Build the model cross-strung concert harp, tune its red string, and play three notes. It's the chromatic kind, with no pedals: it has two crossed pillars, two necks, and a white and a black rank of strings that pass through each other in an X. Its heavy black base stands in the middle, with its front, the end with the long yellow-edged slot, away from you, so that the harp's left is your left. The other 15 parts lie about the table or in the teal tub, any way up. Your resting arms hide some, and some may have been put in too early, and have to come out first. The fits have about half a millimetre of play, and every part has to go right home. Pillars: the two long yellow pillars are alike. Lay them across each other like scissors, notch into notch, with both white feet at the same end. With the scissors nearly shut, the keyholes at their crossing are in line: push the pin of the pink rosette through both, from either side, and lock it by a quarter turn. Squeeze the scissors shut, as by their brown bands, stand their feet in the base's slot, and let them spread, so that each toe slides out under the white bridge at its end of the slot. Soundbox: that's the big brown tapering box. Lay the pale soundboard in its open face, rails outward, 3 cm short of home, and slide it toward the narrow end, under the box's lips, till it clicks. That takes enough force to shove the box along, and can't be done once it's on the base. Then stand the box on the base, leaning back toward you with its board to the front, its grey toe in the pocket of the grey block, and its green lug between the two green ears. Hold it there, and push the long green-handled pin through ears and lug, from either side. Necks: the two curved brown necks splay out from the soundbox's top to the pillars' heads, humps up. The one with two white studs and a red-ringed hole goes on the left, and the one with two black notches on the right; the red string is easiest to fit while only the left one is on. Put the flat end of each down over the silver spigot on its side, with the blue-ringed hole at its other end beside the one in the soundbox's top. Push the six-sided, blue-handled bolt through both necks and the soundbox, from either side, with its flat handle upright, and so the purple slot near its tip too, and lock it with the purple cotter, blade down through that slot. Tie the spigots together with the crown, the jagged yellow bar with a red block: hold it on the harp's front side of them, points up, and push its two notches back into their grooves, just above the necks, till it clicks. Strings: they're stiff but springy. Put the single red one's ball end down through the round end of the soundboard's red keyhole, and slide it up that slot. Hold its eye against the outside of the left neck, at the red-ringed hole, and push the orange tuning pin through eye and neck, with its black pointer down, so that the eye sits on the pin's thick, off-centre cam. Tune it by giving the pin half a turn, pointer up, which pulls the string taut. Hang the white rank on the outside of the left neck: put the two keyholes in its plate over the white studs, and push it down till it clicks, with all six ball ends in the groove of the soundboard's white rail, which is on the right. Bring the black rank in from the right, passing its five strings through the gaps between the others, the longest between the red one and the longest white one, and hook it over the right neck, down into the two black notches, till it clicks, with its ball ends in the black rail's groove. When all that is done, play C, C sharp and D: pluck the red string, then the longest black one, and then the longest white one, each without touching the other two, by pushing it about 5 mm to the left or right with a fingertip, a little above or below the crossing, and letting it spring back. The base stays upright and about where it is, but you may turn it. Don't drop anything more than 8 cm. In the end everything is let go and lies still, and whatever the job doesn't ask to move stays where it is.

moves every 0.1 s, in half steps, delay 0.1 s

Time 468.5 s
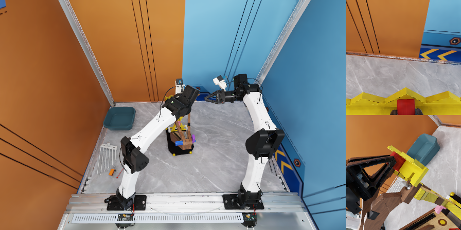C550 R545634390405527513529575559038 L506634398490546588599500512016

L497498492
L497498492
L499498492
L499498492
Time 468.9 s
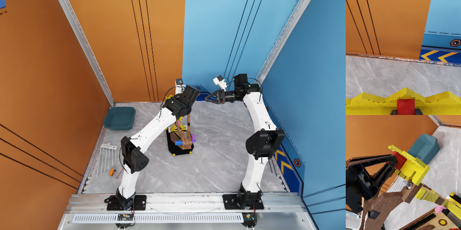C550 R545634390405527513529575559038 L506634399489545589599499513016

L499498492
L498500494
L498500494
L498500494
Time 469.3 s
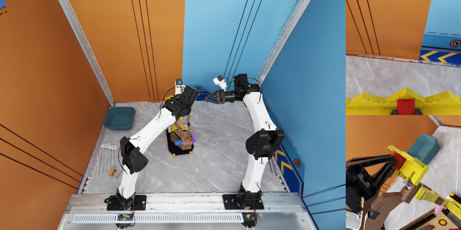C550 R545634390405527513529575559038 L506634398489545589599499513016

L499500496
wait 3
L499500492
L498502488496502501490
L499502485
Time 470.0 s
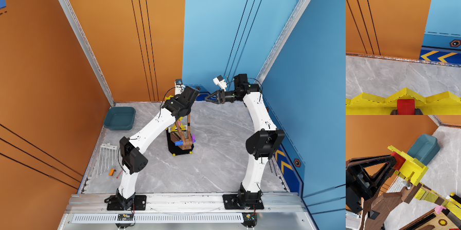C550 R545634390405527513529575559038 L506634398489545589599499512016

L500502483
L503500484
L503502484
L503502486
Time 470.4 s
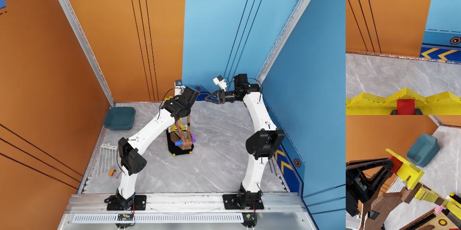C550 R545634390405527513529575559038 L505634396490546588599499512016

L502502487
L503502484
L505502483
L505504483
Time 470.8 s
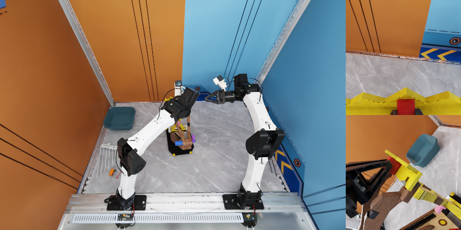C550 R545634390405527513529575559038 L505634395490545589599498513016

L505504485
L502504489
L502504489
L502504489
L502504489
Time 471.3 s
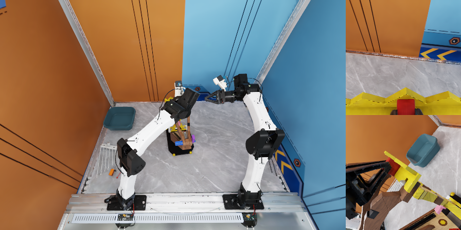C550 R545634390405527513529575559038 L505634394490545589599498513016

L503504490
L504504492
hold
hold
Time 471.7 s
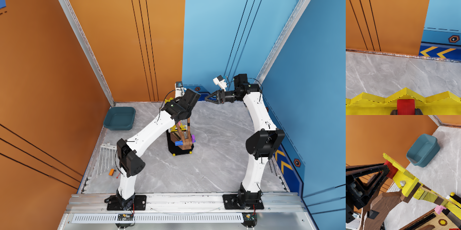C550 R545634390405527513529575559038 L506634393490545588599498512016

hold
L501504497
L504504494498502501490
L505506492496504501490
L509508488494506502490
L509508488494504502490
L507508489494504502490
L504506492496504501490
L503504497498502501490
L502502499
L498500501500500500490
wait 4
L500502500500500500514
L500500500500500500508
L500500500500500500506
L499494504
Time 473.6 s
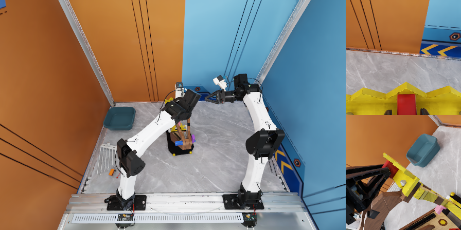C550 R545634390405527513529575559038 L506635392490547588599500512024

L500492506
L500492506
L500492506
L500492506
L500492506
L502494506
L501494504
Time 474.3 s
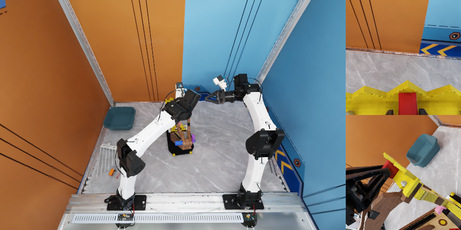C550 R545634390405527513529575559038 L506635392490546588599500512023

L501496502
hold
hold
hold
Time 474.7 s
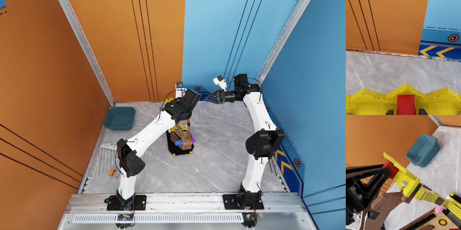C550 R545634390405527513529575559038 L507634392490546588599498512023

hold
hold
L496486495501498502528
L492470490501496504528
L492442477511496502516
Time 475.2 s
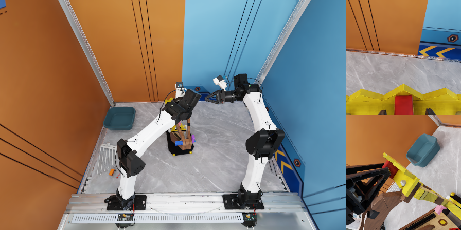C550 R545634390405527513529575559038 L506633392490545589599498512042

L494432466518494504500
L491440452518498515500
L483440442519504523500
L451466471508502529500
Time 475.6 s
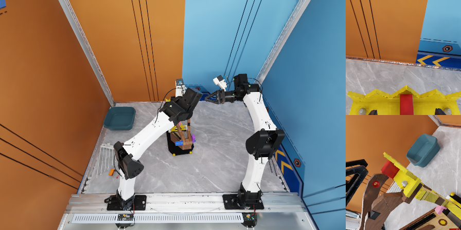C550 R545634390405527513529575559038 L506624387491539592599498511050

L426486501498498530500
L418504526492496531500
L438518529490496525500
L444530522484500525500
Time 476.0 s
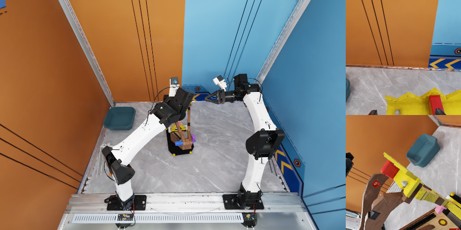C550 R545634390405527513529575559038 L496619386486536592599508512050

L442530517482504526500
L426534514476504528500
L440528509480502522500
L438526506480502522500
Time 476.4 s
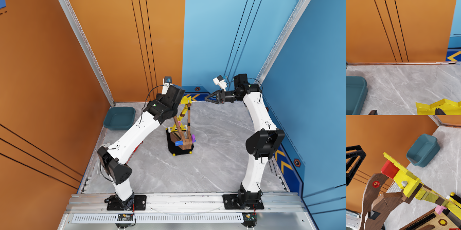C550 R545634390405527513529575559038 L485622389481540590598518513050

L439534501477504523500
L423540500471506525500
L439532501478504521500
L438532495475504520500
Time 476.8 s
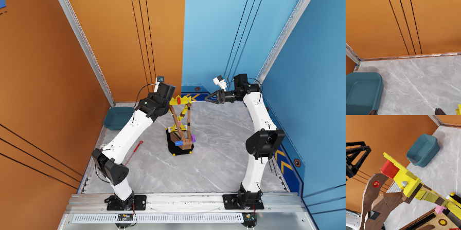C550 R545634390405527513529575559038 L474625391477546586596527512050

L439536490475506520500
L426542491470506522500
L440536492476504517500
L443532489476506515500
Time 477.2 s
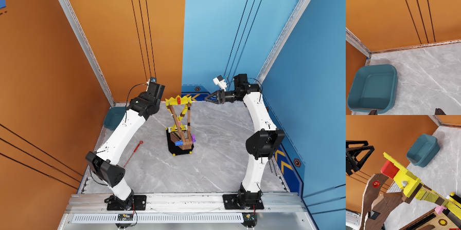C550 R545634390405527513529575559038 L463628390473552581593535509050

L441538483473506514500
L429544479469506515500
L441536483475504513500
L448540479474506511500
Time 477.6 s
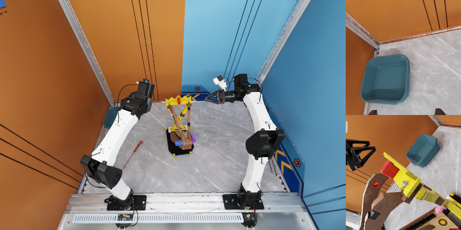C550 R545634390405527513529575559038 L454631389470557577592540506050

L447546477472506512500
L435558473468504512500
L448546481474504510500
L454548478473504508500
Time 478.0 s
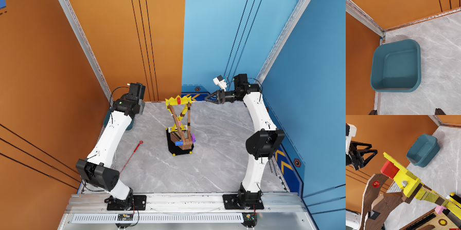C550 R545634390405527513529575559038 L443635386467563571590544502050

L456554473470504507500
L445566467467504508500
L456554471472502506500
L459554468472504504500
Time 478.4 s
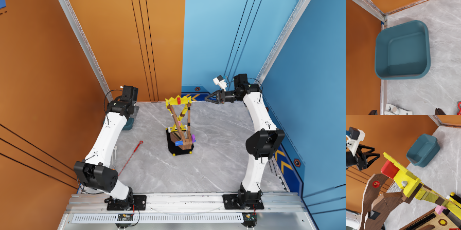C550 R545634390405527513529575559038 L433643382464570562588547497050

L459556464471504502500
L448566457467504502500
L460552466471502502500
L465552462470504500500
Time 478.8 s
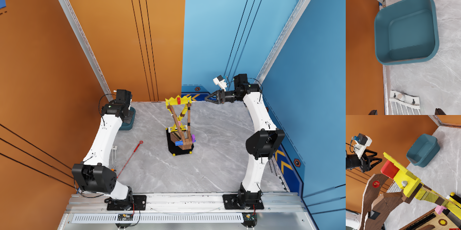C550 R545634390405527513529575559038 L425650377463576553588548492050

L466556455470504498500
L458570443465504498500
L466554455471502498500
L472550453471504496500
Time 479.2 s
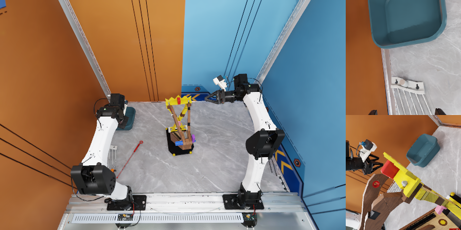C550 R545634390405527513529575559038 L418657371463582543588546488050

L473552448470504494500
L465566434465504491500
L474554446472502493500
L481552443471504491500
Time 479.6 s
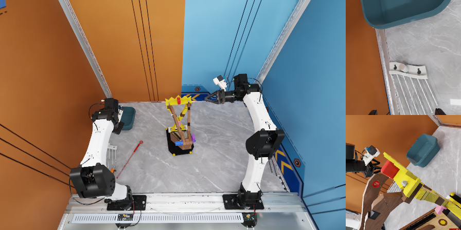C550 R545634390405527513529575559038 L412664364464587534589543484050

L484552440472506489500
L477562425467504484500
L483550440472502487500
L493550439471504485500
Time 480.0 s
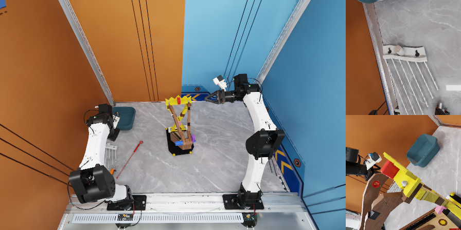C550 R545634390405527513529575559038 L407671356468591525591537480050

L496552431472504482500
L494562415467504480500
L496548431472502482500
L505546432474504480500
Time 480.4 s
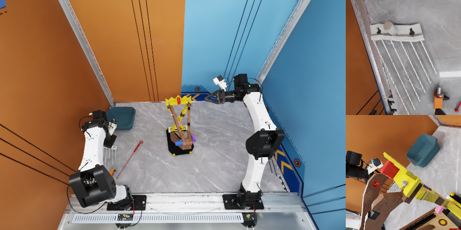C550 R545634390405527513529575559038 L404677347473595515593530478050

L510550428474504475500
L511558413471502472500
L510544428475502477500
L519538436478502476500
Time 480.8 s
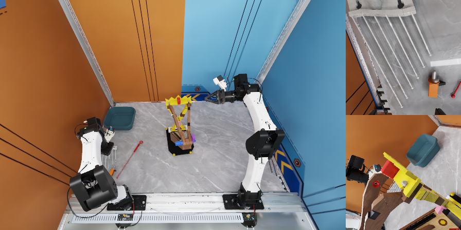C550 R545634390405527513529575559038 L402684337480598507595521478050

L523534441481502477500
L524536436480500475500
L523534441481500477500
L523528451482502479500
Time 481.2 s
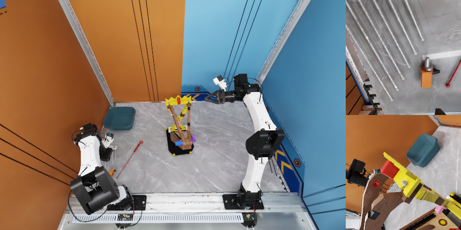C550 R545634390405527513529575559038 L403688330486599502597514478050

L523524458484502480500
L522520462485500482500
L522518462485500482500
L523518464485500482500
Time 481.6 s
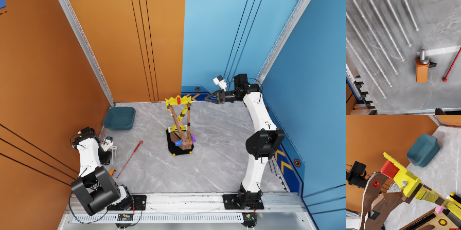C550 R545634390405527513529575559038 L403690327490599500597510478050

L523518464487500481500
L524518461485498482500
L524516466488500483500
L524512472488500483500
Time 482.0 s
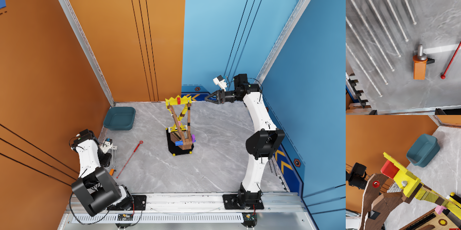C550 R545633390405527513529575559038 L403692324492600498598507480050

L523510477488500485500
L522508479488500485500
L522508479488502485500
L522508479488502485500
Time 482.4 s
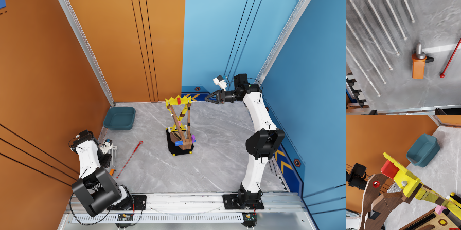C550 R545633390405527513529575559038 L403692323493600498598506480050

L518508481489500487500
L514508486490500491500
L507506491494500494500
L505504496
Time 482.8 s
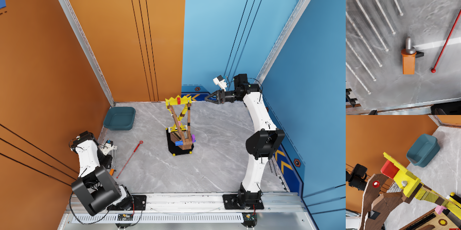C550 R545633390405527513529575559038 L405693321498600494598501479050

hold
hold
hold
L494522506503500503500
L489542510504500505500
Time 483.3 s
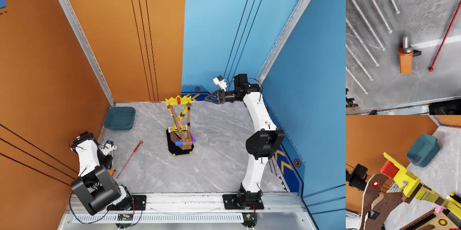C550 R545633390405527513529575559038 L406693321499600493598499479050

L489560510506500504500
L485564512506500506500
L485556512506500506500
L485548512506500506500
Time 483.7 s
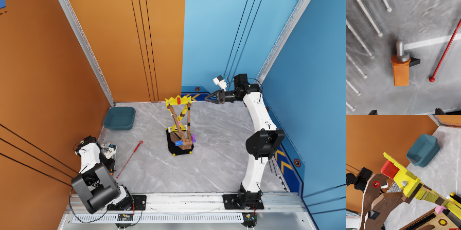C550 R545633390405527513529575559038 L407703319501600491598497479050

L483536512506500506500
L485530512506500506500
L485526512506500506500
L487524511506500506500
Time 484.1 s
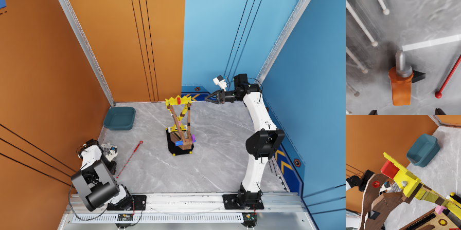C550 R545633390405527513529575559038 L407709319501600491598497479050

L487524511506500506500
L487520511506500506500
L487518511505500507500
L488516509504500505500
